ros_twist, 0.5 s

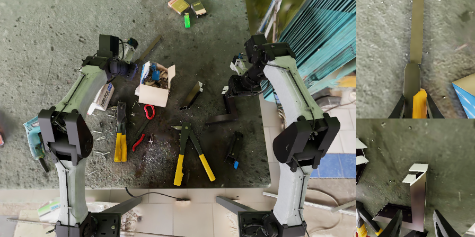R 464 -217 67, -5 21 -98, 13 -97 -22, 45. L 609 193 22, 48 -26 -84, -52 -86 -3, 26. Camera 157 3 751, 29 0 -96, -1 -100 0

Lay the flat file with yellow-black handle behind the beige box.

right_twist: {linear: {x: 0.001, y: 0.000, z: -0.001}, angular: {x: 0.00, y: 0.00, z: 0.00}}
right_gripper: {position: 0.045}
left_twist: {linear: {x: 0.000, y: -0.001, z: 0.000}, angular: {x: 0.01, y: 0.00, z: -0.01}}
left_gripper: {position: 0.000}
